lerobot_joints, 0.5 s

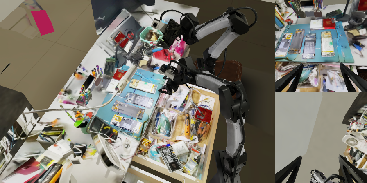R joints -1 68 34 66 -48 105, 316 -189 389, 57 73 37, 37 17 -91, 90. L joints -66 119 88 -22 -32 -32, 297 -123 113, 71 -24 -66, -36 -93 -4, 91. Camera 428 667 1140, 1 -59 -81, -100 -1 0
{"right_j1.pos": -1.1, "right_j2.pos": 67.9, "right_j3.pos": 34.5, "right_j4.pos": 66.3, "right_j5.pos": -47.6, "right_j6.pos": 104.8, "right_grip.pos": 98, "left_j1.pos": -65.8, "left_j2.pos": 118.6, "left_j3.pos": 88.0, "left_j4.pos": -22.4, "left_j5.pos": -32.3, "left_j6.pos": -32.4, "left_grip.pos": 99}

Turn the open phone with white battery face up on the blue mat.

{"right_j1.pos": -1.1, "right_j2.pos": 67.9, "right_j3.pos": 34.5, "right_j4.pos": 66.3, "right_j5.pos": -47.6, "right_j6.pos": 104.8, "right_grip.pos": 100, "left_j1.pos": -66.7, "left_j2.pos": 114.6, "left_j3.pos": 84.9, "left_j4.pos": -23.8, "left_j5.pos": -32.7, "left_j6.pos": -34.9, "left_grip.pos": 100}
